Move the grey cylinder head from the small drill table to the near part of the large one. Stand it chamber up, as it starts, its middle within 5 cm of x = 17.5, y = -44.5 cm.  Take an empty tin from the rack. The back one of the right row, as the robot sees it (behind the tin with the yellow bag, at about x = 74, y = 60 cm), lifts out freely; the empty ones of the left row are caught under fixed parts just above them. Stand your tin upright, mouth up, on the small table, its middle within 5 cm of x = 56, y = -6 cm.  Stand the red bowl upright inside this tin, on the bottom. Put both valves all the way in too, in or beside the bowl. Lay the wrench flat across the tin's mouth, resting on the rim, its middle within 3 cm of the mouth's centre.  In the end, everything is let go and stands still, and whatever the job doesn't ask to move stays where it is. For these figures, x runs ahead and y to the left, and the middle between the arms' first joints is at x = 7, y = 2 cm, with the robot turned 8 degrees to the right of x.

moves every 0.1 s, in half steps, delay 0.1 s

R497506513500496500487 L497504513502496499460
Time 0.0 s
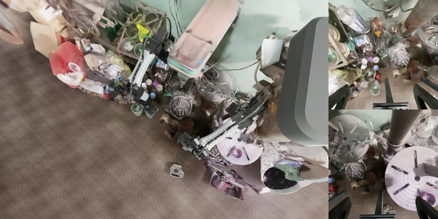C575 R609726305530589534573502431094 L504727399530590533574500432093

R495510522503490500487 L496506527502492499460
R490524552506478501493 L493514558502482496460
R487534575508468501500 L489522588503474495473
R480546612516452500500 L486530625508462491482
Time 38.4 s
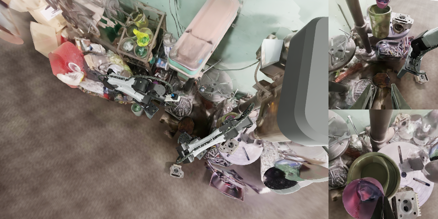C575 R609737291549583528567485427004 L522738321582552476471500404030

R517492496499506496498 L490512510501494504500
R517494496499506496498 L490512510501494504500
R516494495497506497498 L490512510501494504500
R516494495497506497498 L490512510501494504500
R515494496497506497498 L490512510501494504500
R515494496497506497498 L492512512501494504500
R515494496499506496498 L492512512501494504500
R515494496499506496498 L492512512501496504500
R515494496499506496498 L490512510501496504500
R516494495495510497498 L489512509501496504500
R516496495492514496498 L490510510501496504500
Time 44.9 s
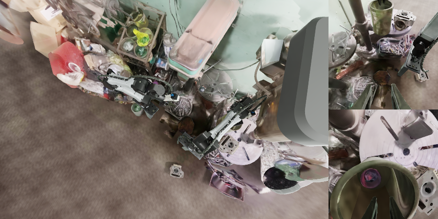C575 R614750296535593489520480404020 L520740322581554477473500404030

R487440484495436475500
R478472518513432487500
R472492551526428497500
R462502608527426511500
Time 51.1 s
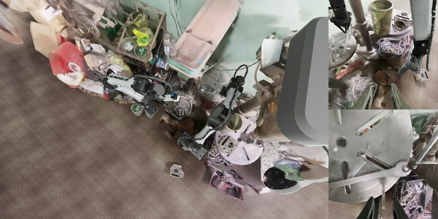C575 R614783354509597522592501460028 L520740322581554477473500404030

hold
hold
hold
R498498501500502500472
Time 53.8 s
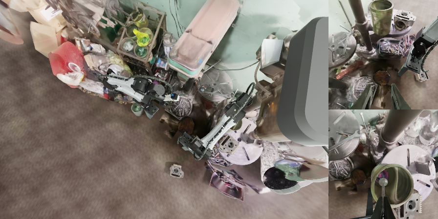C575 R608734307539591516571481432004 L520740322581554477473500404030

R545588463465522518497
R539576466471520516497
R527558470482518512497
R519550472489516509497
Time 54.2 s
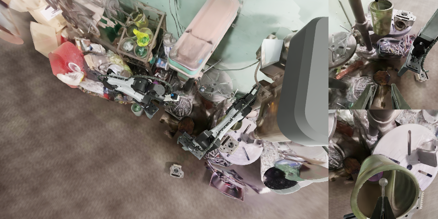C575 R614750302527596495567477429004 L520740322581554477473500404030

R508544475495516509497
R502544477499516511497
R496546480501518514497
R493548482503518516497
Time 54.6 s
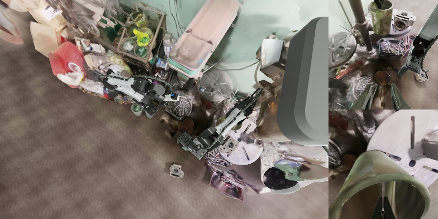C575 R615758299520597488563478425004 L520740322581554477473500404030

R490548485504516517497
R491546486505516516497
R491536489506514513497
R494524492505510509497
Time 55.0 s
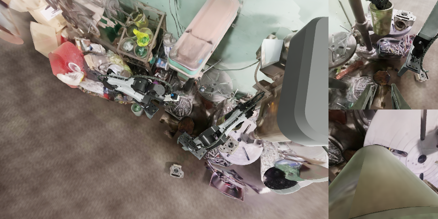C575 R613766296510599487559484421004 L520740322581554477473500404030

R496510498504506505497
R496506498504504505497
R496504498503504503497
R496504498503504503497
R496504498
R496506498
R496504498
R496504501
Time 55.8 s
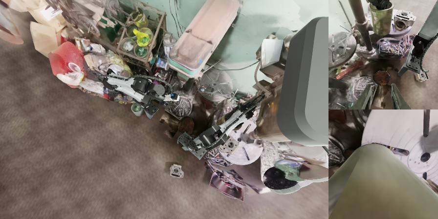C575 R613768295509599487556485419004 L520740322581554477473500404030

R496504501
R496504501
R496504501
R496504501
R496504501
R496504501503500503517
R496504501503500503517
R497502500501500504513
R502496496
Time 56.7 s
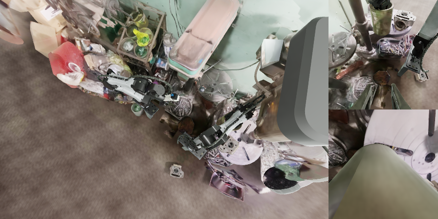C575 R613769296507599490556488418019 L520740322581554477473500404030

R503492495
R503490495
R507476499497496493500
R510464502497492487500
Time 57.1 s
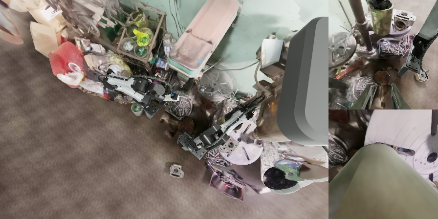C575 R612770296506599490556489418019 L520740322581554477473500404030

R516432510497484477500
R524400520495478465500
R519368520506470454500
R509352511518466446500
R486364514527464455500
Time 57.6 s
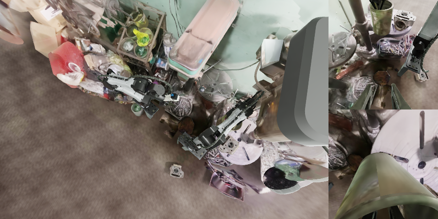C575 R615760301518598495561485423019 L520740322581554477473500404030

R471376528534462462500
R465426580512460490500
R463468623489458512500
R456514646484452518500
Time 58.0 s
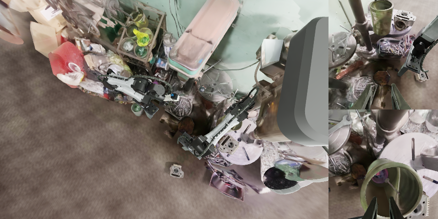C575 R610744308531595512572485433019 L520740322581554477473500404030

R446550637488450517500
R437558616500450510500
R442550625513446503500
R447558638517442502500
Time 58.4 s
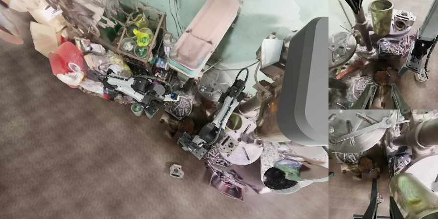C575 R601754330516598511589491455019 L520740322581554477473500404030

R451566648518440503500
R455560645521440504500
R457552638523442502500
R463536623523450500500
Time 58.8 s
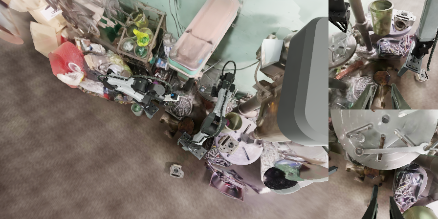C575 R591768350505598519598499481019 L520740322581554477473500404030

R467524615523454500500
R475508600522462498500
R483498586520468496500
R488490564516476495500
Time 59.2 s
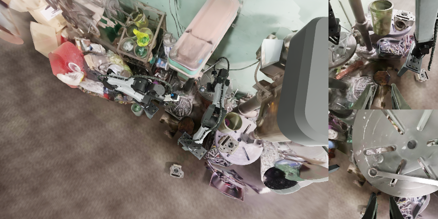C575 R586777363497597524600503500019 L520740322581554477473500404030

R492484548513480494500
R497480534511486494500
R499478527509490495500
R499478521509492495500
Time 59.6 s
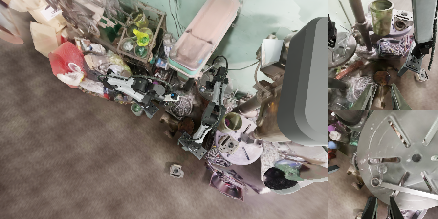C575 R585778368495596527600504507019 L520740322581554477473500404030

R500480518508492494500
R500480518508492494500
R501480517506494495500
R500480516506494495500
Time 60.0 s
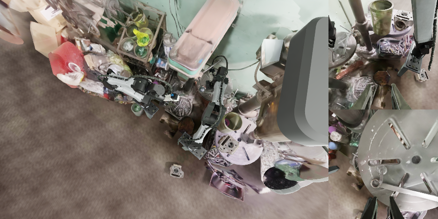C575 R584778369494596528600504508019 L520740322581554477473500404030

R500480516506494495500
R500480516506494495500
R500480516506494495500
R500482516506494495500
R499482514506494495500
R500488510503496495500
R501490507
R502490506
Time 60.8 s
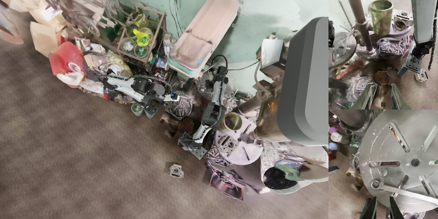C575 R584777370495595529600503509020 L520740322581554477473500404030

R502490506
R502492506
R502492506
R504492505
R504492505
R504492505
R504492505
R504492505
R501496514506498498509
R498504523509500498509
R494514528512500498505
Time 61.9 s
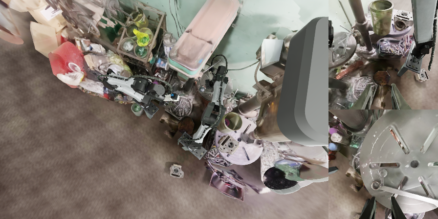C575 R584776371495595531599502510026 L520740322581554477473500404030

R491526530513500500500
R492540519507502502500
R495548509
R497542505
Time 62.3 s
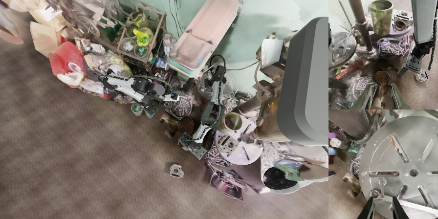C575 R583778375496593536599499512028 L520740322581554477473500404030

R496536501
R497526500
R496520498
R495518497
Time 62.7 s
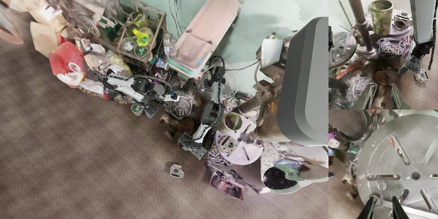C575 R584781376497593537599499512028 L520740322581554477473500404030

R495518494
R494518492
R494516492
R495514494
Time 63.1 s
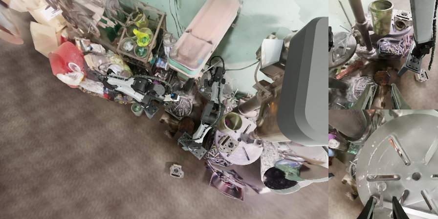C575 R584782376497593537599499511028 L520740322581554477473500404030

R496512495
R495512497
R496512495
R496512495
R496512495
R496510495
R496510495
R496510495
R496510495
R496510495
R496508495
R497504497
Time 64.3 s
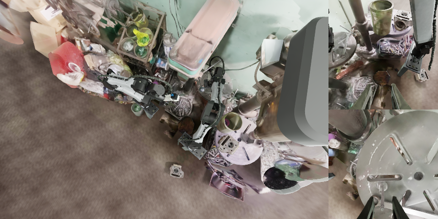C575 R583783376496593537599500510028 L520740322581554477473500404030

R499504498
R499504498
R499504498
R499504498
R499504498
R499504498
R499504498
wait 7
R500498500500500500473
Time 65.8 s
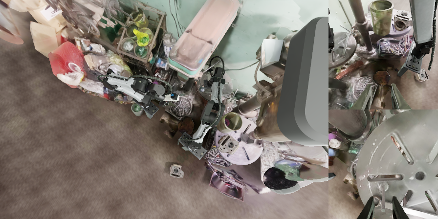C575 R583783375495593536599501510028 L520740322581554477473500404030

R500500500500500500473
R500500500500500500489
hold
hold
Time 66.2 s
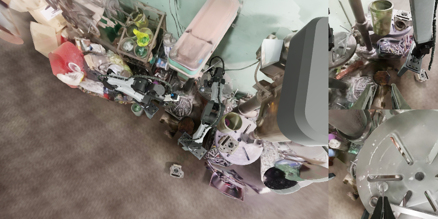C575 R583783376495593537599501510004 L520740322581554477473500404030

hold
R500486500
R503472503
R509438498501502502498
R517404496503506500498
R533384452508520504498
R546376408511534507498
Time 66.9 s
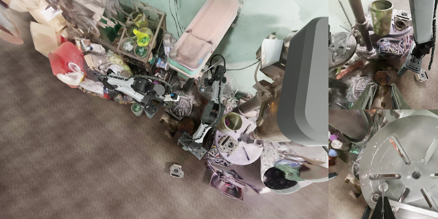C575 R583778376495593536600502509004 L520740322581554477473500404030

R559368367510548510498
R563360359515552509498
R556366362516552510498
R549382360513552513498
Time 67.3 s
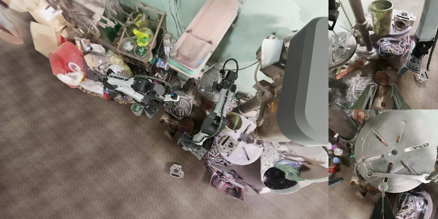C575 R594759358501591543599506486004 L520740322581554477473500404030

R546392357510552515498
R542394355509550514498
R530398347502548506498
R519394343498544494498
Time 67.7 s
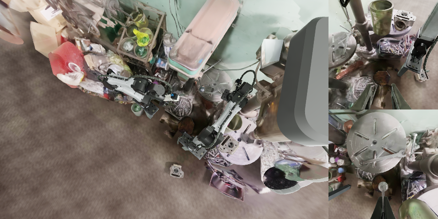C575 R604744337508589545590513459004 L520740322581554477473500404030

R498404339484538477498
R486416331469536466498
R493464349459534469498
R510504366456534474498
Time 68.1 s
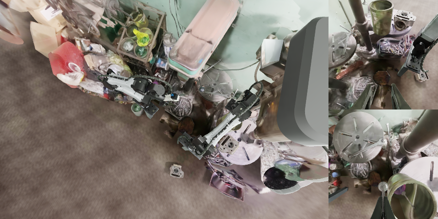C575 R605732315524590538581503442004 L520740322581554477473500404030

R531552402457530488498
R546582429459528497498
R550586454467524501498
R556580470476522499498
